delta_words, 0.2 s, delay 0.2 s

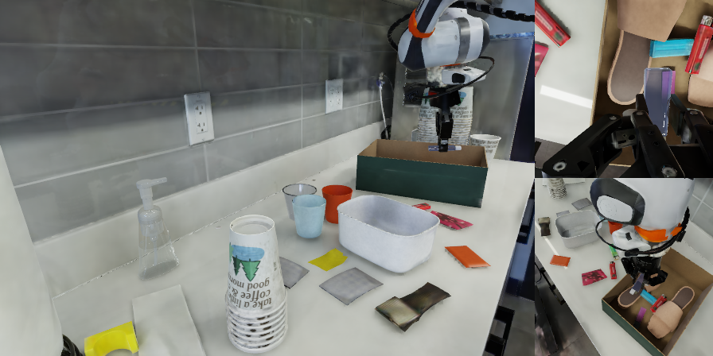R 478 228 889, 10 99 0, 33 -4 94, 22. Camera 373, -1 32 95, 100 4 0

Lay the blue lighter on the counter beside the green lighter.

R left 103 down 15 near 95 tipnear 1 ccw 29 tipleft 4 close 22
